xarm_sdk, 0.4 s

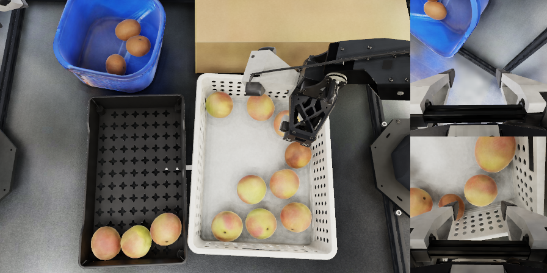R 90 -190 81, 0 0 -100, 95 -32 0, 60. L 246 324 183, 43 -25 -87, -34 85 -41, 61. Camera -127 -1 691, 28 -3 -96, -1 -100 2
right.set_servo_cartesian([90.3, -190.2, 80.6, 179.9, 0.0, 71.4])
right.set_gripper_position(844)
left.set_servo_cartesian([245.7, 324.1, 182.7, -154.7, 16.4, -150.4])
left.set_gripper_position(846)

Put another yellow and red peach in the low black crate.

right.set_servo_cartesian([92.6, -189.7, 39.5, 180.0, 0.3, 71.2])
right.set_gripper_position(840)
left.set_servo_cartesian([245.8, 324.1, 182.8, -154.7, 16.4, -150.4])
left.set_gripper_position(845)
